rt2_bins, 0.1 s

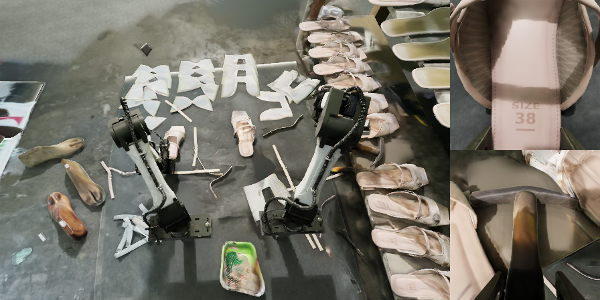R 268 -443 233, -36 -74 -57, -90 44 1, 49. L 319 288 15, 48 -9 -87, -16 -99 1, 61. Camera -176 44 1056, 47 -2 -88, -4 -100 0

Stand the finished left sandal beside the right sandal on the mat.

0 132 139 139 130 127 134 119 127 126 137 128 129 128 200
